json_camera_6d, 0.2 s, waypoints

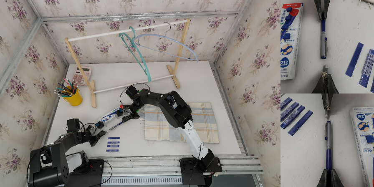R -99 166 977, -59 72 37, -56 -69 46, 8. L -216 234 932, 66 2 75, 52 71 -47, 5. Camera 923, -2 -54 -84
{"right": {"position": [-0.099, 0.166, 0.977], "rotation": [-0.589, -0.063, -0.806, -0.555, -0.693, 0.460], "gripper": 0.008}, "left": {"position": [-0.216, 0.234, 0.932], "rotation": [0.542, -0.704, -0.459, 0.523, 0.710, -0.471], "gripper": 0.005}}

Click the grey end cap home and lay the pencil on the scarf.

{"right": {"position": [-0.095, 0.166, 0.977], "rotation": [-0.611, -0.059, -0.789, -0.547, -0.689, 0.475], "gripper": 0.000}, "left": {"position": [-0.219, 0.225, 0.927], "rotation": [0.665, -0.696, -0.270, 0.538, 0.698, -0.473], "gripper": 0.000}}
